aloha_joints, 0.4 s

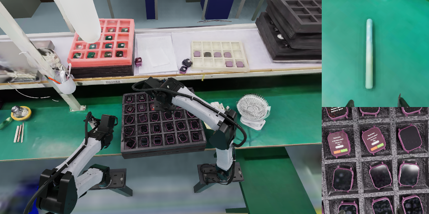R joints 50 110 115 -83 18 50, 293 -25 217, 36 -3 -93, -2 -100 2, 45. L joints -15 60 29 -30 -37 -47, 246 339 86, 53 48 -70, 66 -75 -1, 38. Camera -155 7 934, 53 -1 -85, -5 -100 -2
[-0.270, 1.054, 0.498, -0.523, -0.638, -0.815, 0.42, 0.875, 1.920, 2.005, -1.445, 0.312, 0.871, 0.49]

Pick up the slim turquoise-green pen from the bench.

[-0.286, 1.059, 0.498, -0.509, -0.683, -0.840, 0.41, 0.952, 2.134, 2.296, -1.529, 0.358, 1.007, 0.49]
